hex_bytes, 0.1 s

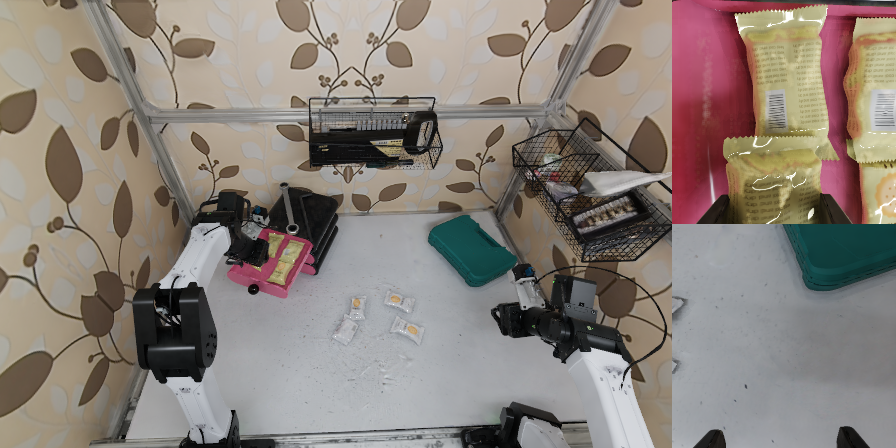R 401 689 378, -8 76 64, 99 0 12, 55. L -217 699 550, 17 91 38, 94 -3 -34, 42. Camera 870, 0 72 69, 100 0 0

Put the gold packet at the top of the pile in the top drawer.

8008008008008008006218078037FA800800800932
